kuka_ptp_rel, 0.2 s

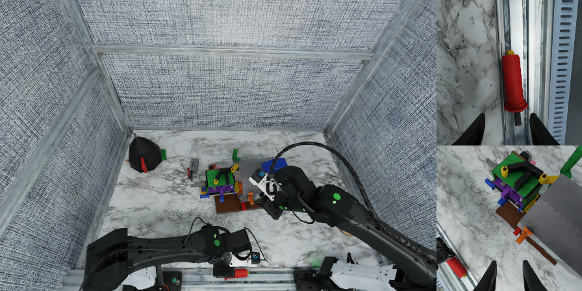R joints 49 69 73 -55 0 0, 206 -62 250, 40 47 -79, 76 -65 0, 29. L joints -75 79 49 -46 9 15, 40 37 75, -10 -27 -96, -100 5 9, 50. Camera -92 98 900, 63 -3 -78, -1 -100 3

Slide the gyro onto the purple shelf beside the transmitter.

R: PTP_REL {A1 -0.05, A2 0.12, A3 0.16, A4 -0.02, A5 0.03, A6 0.13}
R: GRIP(29.6)
L: PTP_REL {A1 -5.70, A2 4.32, A3 0.08, A4 3.00, A5 -3.30, A6 -4.51}
L: GRIP(50.5)
